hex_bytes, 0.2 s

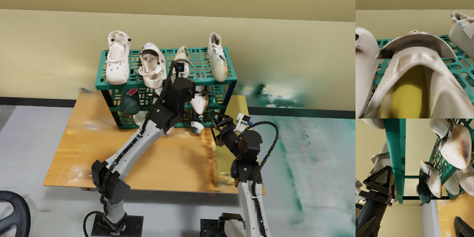R 146 657 426, -53 8 84, 14 99 -1, 93. L 19 588 570, 7 25 97, 100 0 -8, 80. Camera 998, 1 83 55, 100 -2 0

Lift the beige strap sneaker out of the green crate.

80080080080080080000A7F97F48018167F78029A0
